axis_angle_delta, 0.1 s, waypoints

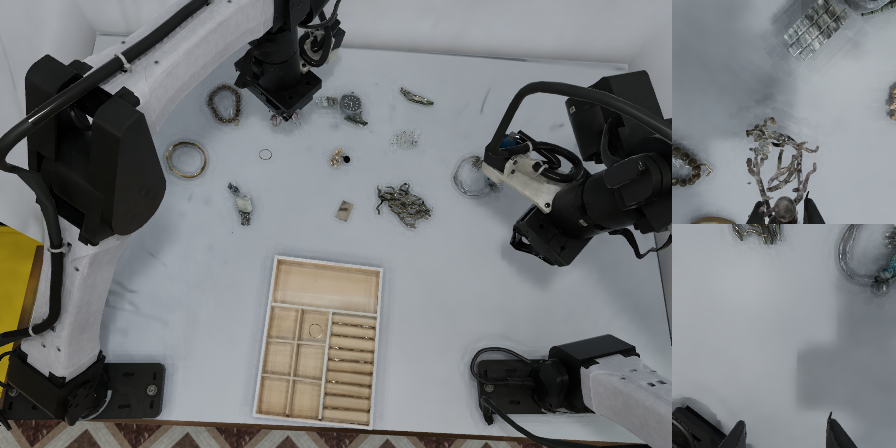R 181 -255 135, 11 12 -99, 71 -71 -1, 40. L 384 59 79, 0 1 -100, -68 -73 0, 18. Camera -1 2 702, 32 -3 -95, -1 -100 3

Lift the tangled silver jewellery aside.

right position: 0.0 0.0 0.0; rotation: -0.62 0.30 0.73 0.2; gripper: 4.0
left position: 1.3 -0.3 -1.3; rotation: 0.52 0.78 0.35 0.6; gripper: 0.0
